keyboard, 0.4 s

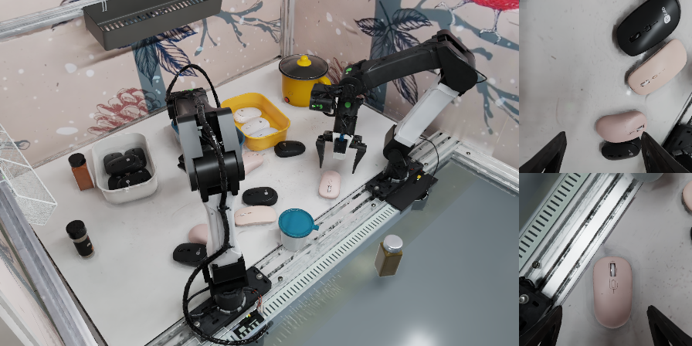R 209 781 870, -12 88 -46, -96 0 26, 86. L -131 742 767, 14 99 3, 81 -10 -57, 74. Camera 859, 0 68 73, 100 1 0

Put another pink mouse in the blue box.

L> d51 f31 s17 i6 e32 l2
